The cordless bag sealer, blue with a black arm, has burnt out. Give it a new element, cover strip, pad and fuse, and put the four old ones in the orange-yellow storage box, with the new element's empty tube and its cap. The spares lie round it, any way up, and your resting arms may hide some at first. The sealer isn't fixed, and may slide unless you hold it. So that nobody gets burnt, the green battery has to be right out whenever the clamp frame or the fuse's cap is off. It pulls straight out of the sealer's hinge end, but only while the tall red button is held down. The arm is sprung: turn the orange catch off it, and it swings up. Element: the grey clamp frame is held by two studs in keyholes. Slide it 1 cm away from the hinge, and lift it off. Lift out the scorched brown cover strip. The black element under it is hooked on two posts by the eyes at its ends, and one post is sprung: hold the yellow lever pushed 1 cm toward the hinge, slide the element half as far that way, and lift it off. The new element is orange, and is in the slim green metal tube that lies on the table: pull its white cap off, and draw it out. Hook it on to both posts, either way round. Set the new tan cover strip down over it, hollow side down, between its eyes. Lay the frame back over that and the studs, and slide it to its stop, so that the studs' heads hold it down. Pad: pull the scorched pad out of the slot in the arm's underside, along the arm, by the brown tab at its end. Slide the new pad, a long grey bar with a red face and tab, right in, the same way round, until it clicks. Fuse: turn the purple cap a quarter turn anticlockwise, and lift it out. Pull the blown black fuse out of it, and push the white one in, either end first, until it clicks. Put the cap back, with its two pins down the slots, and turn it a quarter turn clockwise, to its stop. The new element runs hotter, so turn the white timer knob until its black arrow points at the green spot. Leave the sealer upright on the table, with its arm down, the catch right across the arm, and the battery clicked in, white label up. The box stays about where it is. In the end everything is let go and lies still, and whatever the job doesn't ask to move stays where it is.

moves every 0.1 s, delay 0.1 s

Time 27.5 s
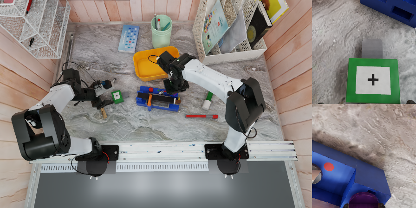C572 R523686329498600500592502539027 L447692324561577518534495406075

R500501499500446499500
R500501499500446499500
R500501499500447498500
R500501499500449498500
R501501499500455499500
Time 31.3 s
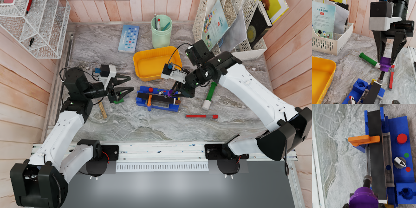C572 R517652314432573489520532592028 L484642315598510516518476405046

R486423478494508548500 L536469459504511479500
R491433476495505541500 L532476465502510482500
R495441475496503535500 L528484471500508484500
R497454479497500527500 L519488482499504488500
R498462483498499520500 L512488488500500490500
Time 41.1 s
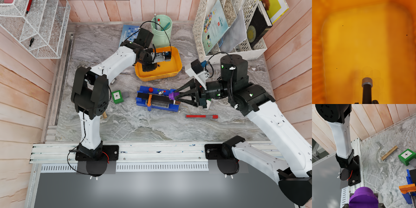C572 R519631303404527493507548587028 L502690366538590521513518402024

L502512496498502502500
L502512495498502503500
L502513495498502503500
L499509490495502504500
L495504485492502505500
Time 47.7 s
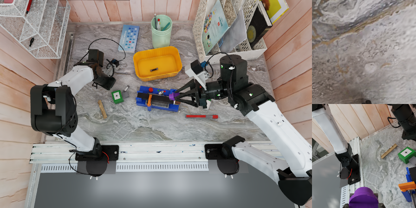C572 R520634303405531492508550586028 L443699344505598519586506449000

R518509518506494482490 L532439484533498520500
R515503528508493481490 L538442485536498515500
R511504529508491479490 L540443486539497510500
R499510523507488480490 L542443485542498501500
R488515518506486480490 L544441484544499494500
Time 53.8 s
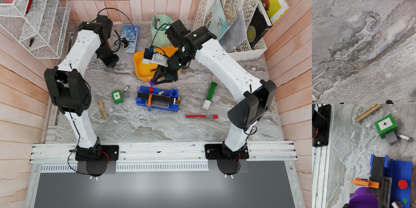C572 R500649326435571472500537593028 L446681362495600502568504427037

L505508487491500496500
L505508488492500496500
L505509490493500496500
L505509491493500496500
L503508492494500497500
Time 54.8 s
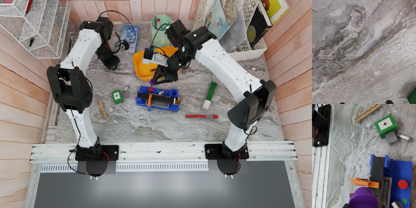C572 R500649326435571472500537593028 L447683359499600493568496427037

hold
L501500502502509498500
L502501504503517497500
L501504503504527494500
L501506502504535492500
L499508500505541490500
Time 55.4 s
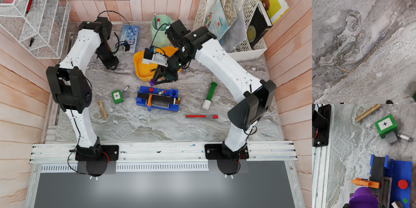C572 R500649326435571472500537593028 L447685359502600493554493416037

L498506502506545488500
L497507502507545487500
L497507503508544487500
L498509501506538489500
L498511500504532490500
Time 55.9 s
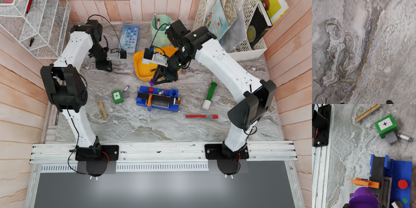C572 R500649326435571472500537593028 L442687359513599495509494401037

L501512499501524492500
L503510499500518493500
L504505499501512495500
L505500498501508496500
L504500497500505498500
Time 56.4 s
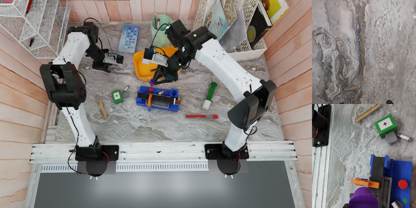C572 R500649326435571472500537593028 L441691359518598493489495401037

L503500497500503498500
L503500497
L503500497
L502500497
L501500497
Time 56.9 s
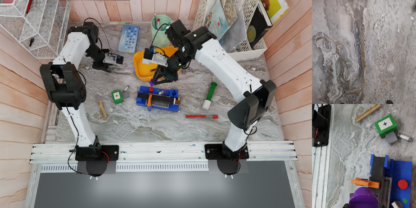C572 R500649326435571472500537593028 L442690359520598493486496401037

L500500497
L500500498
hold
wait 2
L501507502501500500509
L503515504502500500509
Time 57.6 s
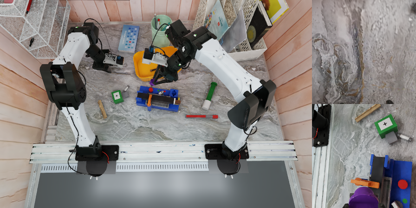C572 R500649326435571472500537593028 L442691359520598492486495401041

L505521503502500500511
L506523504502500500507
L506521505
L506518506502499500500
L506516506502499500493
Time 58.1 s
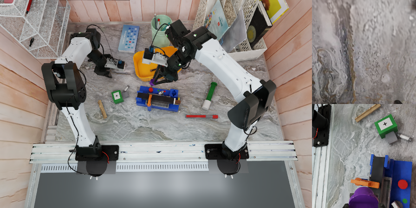C572 R500649326435571472500537593028 L442698356520598491486494401052

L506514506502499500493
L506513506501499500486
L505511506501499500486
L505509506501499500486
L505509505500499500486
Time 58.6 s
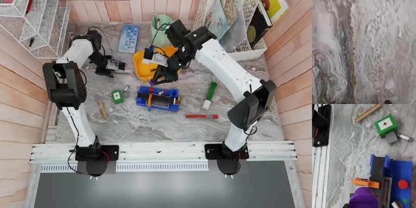C572 R500649326435571472500537593028 L443700357520598493486495401030

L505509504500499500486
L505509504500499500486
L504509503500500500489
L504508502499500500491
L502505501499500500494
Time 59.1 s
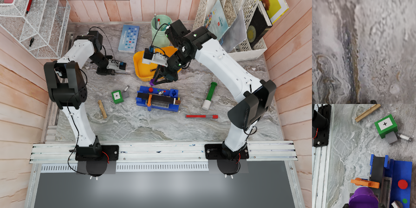C572 R500649326435571472500537593028 L444702358520598492486495401002

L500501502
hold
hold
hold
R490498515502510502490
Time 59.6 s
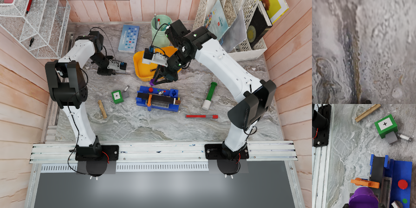C572 R500649326435571472500537593028 L444702358520598492487495401000

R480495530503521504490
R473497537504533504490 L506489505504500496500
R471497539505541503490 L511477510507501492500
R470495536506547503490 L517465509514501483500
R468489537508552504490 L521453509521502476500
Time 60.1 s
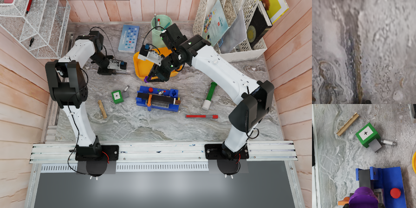C572 R491654332431572491530539587027 L446701359526596493487497401000

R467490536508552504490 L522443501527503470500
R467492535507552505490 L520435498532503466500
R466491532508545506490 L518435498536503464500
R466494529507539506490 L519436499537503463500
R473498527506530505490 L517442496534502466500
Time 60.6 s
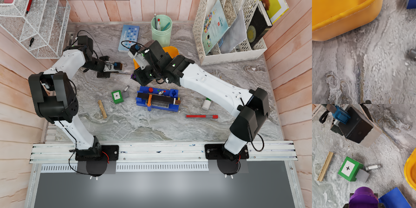C572 R477656334436572526567536565027 L454687353560578517493526404000

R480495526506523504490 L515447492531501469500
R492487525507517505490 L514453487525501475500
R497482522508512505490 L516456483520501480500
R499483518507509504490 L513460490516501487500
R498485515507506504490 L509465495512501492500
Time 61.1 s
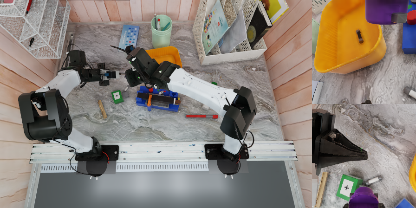C572 R473659337441572536576535554027 L460677346579553530504545411000

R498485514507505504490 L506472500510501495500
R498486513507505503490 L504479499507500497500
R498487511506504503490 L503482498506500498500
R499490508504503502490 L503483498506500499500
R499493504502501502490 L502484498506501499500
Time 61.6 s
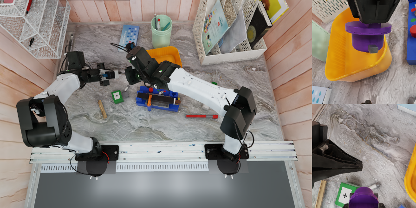C572 R472656340441569542578534552027 L461673346581549532506548412000

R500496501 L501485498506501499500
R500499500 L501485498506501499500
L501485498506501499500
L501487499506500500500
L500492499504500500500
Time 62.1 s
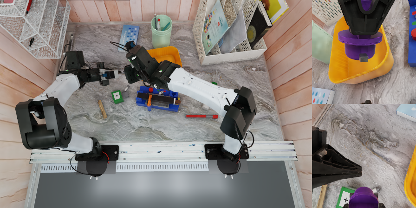C572 R472655340441568543578535552027 L462670346581547534506551414000

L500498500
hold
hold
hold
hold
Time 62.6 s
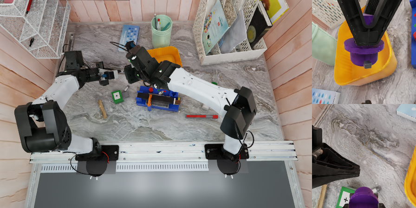C572 R472655340441568543578535552028 L462669346581547535506553415000

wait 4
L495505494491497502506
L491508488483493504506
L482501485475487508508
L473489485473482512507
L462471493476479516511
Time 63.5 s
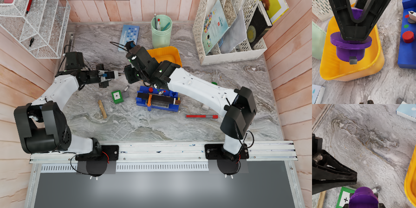C572 R472655340441568543578535552028 L459670342577555531510537408006

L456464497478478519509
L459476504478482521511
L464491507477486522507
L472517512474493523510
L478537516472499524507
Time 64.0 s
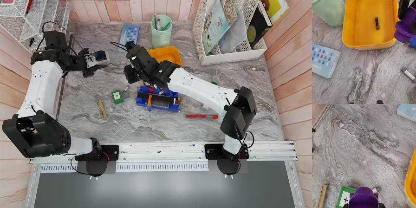C572 R472655340441568543578535553028 L446656350556576533522525406023

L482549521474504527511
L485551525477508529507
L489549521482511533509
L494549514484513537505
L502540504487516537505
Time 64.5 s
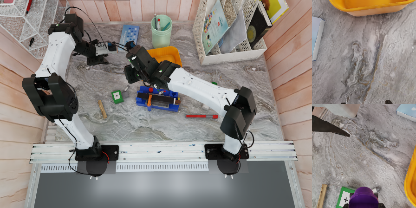C572 R472655340441568543578535553028 L445675362531595508510505401038

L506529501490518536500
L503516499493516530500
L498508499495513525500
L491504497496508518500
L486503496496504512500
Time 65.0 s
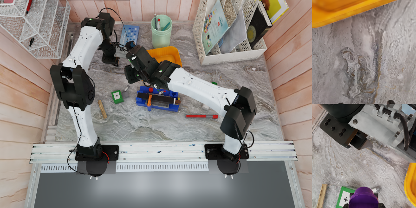C572 R472655340441568543578535552028 L452682364501600500490500401040

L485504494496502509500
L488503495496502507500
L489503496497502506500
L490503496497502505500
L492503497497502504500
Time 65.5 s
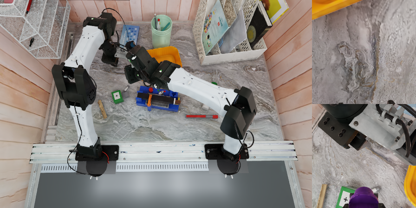C572 R472655340441568543578535552028 L450683363496600498488498401040

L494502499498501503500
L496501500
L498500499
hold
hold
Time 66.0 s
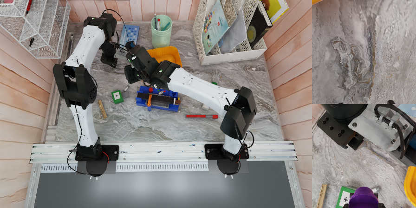C572 R472655340441568543578535552028 L448683363494600497488496401040

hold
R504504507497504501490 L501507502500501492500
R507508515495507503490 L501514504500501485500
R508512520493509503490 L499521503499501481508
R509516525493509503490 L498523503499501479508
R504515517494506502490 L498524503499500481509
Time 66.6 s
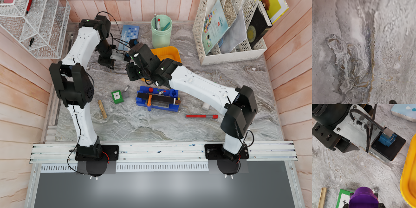C572 R475655345442568544580539545028 L445688362505600494489495401047

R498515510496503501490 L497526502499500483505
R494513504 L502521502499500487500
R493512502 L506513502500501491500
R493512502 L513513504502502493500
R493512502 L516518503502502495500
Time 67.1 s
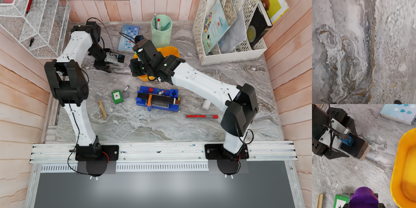C572 R477657347442569544581542541028 L441694363516598493490494401052

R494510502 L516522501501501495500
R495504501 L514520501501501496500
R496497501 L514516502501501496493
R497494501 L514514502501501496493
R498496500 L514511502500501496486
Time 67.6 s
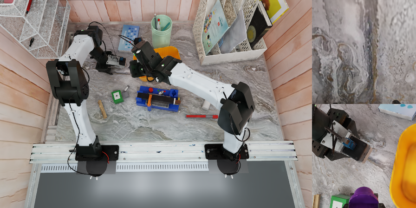C572 R476660348443570544581541541028 L442700363517598493489495401045

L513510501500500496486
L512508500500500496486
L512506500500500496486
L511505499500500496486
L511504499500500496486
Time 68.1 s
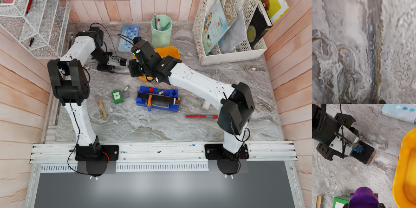C572 R475659348442569544581542541028 L442701363517598493489495401019

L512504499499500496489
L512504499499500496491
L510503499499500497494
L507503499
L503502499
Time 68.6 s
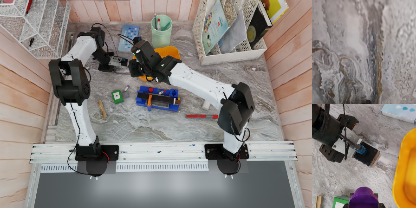C572 R475659348442569544581542541028 L445702363520598493488495401000

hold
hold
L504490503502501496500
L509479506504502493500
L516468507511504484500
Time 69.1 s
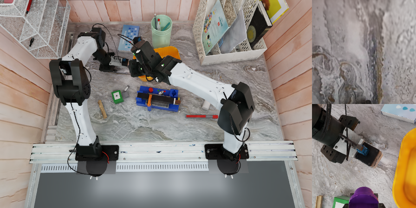C572 R475659348442569544581542541028 L447702363523597493489495401000

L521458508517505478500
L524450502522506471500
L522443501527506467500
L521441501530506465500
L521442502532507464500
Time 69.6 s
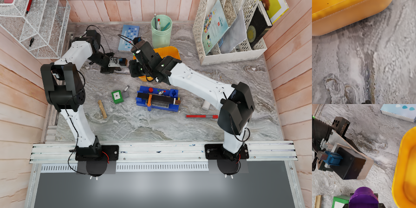C572 R475660348443569544581542541028 L456691358556582507488517402000

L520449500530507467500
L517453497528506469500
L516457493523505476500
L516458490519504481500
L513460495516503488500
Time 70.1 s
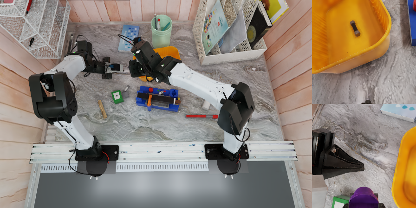C572 R475660348443569544581541541028 L462683353579560517493535407000

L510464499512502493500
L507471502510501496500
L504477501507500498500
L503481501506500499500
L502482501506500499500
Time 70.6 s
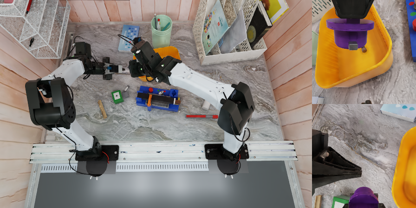C572 R475660348443569544581541541028 L464678352582554520495541409000

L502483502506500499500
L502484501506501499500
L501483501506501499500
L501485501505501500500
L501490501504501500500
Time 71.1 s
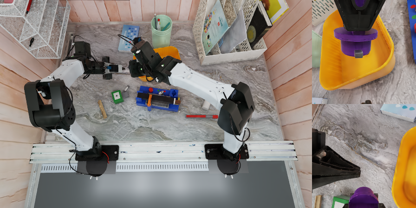C572 R475660348443569544581541541028 L464675352582553522495544410000

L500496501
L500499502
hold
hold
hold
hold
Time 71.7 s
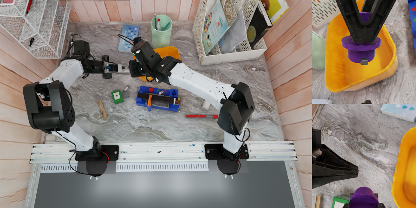C572 R475660348443569544581541541028 L465674353582552522495546411000

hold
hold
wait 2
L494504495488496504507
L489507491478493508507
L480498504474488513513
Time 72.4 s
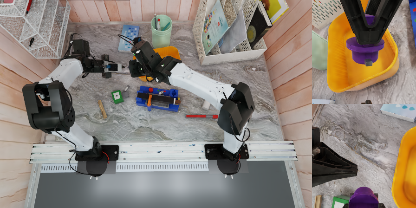C572 R475660348443569544581542541028 L464672353581554521495543410004

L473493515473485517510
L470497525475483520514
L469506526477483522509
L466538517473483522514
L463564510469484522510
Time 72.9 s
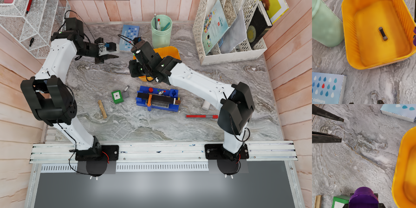C572 R475660348443569544581542541028 L456665366566572522503527404025

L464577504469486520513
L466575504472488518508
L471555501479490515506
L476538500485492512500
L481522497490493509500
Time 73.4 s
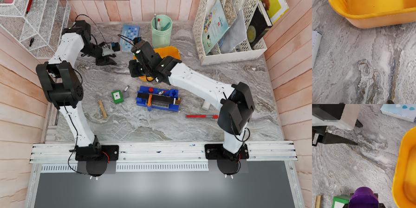C572 R475660348443569544581542541028 L449687369551586505510500401039

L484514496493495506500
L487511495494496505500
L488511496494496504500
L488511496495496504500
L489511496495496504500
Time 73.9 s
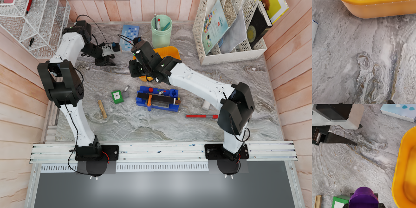C572 R475660348443569544581541541028 L447689369548588504513498401039

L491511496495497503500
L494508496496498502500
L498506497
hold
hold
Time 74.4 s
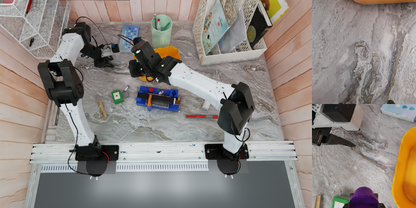C572 R475660348443569544581541541028 L445691369545589502515494401039

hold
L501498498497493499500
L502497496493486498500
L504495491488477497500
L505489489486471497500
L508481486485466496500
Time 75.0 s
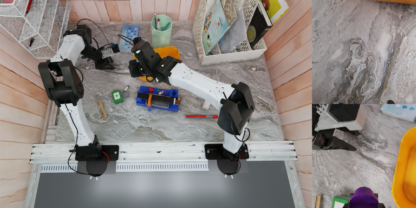C572 R475660348443569544581541541028 L445694364547588496536477410039

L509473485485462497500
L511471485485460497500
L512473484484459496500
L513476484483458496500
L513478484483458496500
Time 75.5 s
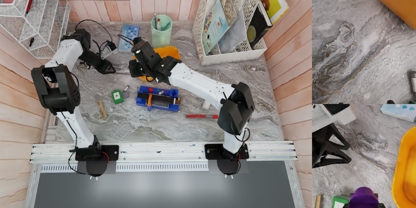C572 R475660348443569544581541541028 L448688356550587498570459441039

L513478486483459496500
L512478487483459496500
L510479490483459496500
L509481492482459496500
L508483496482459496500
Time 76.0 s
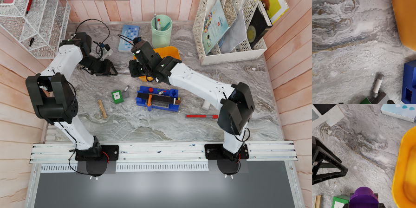C572 R475660348443569544581541541028 L451683350553585500585447495039

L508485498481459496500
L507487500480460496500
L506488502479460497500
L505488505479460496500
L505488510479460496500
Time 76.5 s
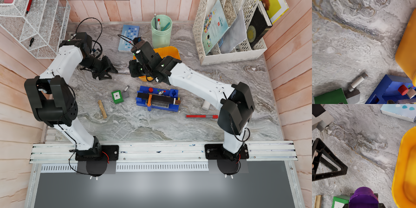C572 R475660348443569544581541541028 L451682350554584503572452550039

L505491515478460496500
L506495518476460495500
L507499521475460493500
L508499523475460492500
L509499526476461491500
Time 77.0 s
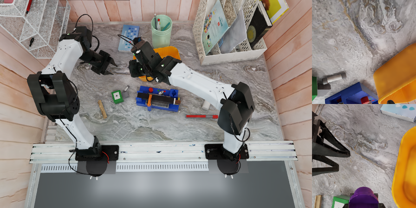C572 R475660348443569544581541541028 L451681358555583507535470589039

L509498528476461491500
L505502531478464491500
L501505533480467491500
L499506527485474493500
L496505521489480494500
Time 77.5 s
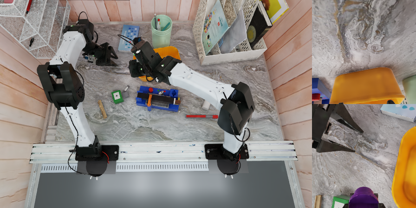C572 R475660348443569544581541541028 L451685371558581511493492599039

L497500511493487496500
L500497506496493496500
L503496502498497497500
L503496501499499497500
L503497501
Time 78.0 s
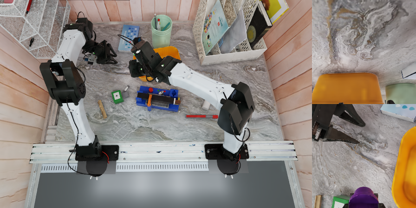C572 R475660348443569544581541541028 L450686373558580512483498598039

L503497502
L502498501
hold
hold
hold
